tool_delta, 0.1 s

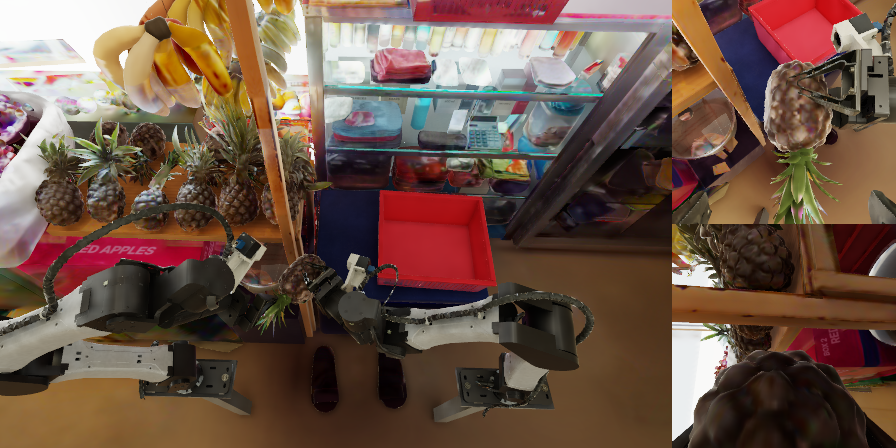R -60 738 346, -66 17 73, 20 98 -5, 78. L -153 632 275, 49 72 50, 75 -5 -66, 92. Camera 1555, 0 84 55, 100 0 0

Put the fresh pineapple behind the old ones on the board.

R493460497516500510459 L499507503500501500501
